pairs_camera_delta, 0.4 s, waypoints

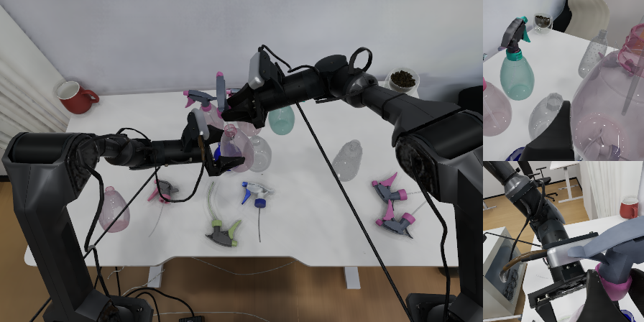R -28 -110 661, -91 23 35, 5 -77 64, 29. L -16 -31 753, 94 -8 34, 29 74 -61, 75. Camera 850, -10 -46 -88

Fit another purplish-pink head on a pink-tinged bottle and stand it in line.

R: position x=+5 y=+14 z=+17 rotation rx=-6.0 ry=-2.8 rz=+1.9 grip=-29 | L: position x=-2 y=-4 z=-2 rotation rx=+0.3 ry=-0.9 rz=-0.3 grip=-40
